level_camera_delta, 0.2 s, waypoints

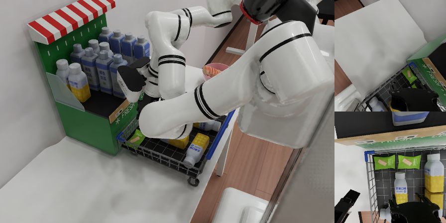R 12 633 690, 11 98 -15, 47 8 88, 61. L -69 564 597, -24 97 7, -43 -17 88, 61. Camera 783, 0 65 76, 100 0 0

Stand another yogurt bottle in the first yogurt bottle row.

R498501498499500500501 L500500499500499499501
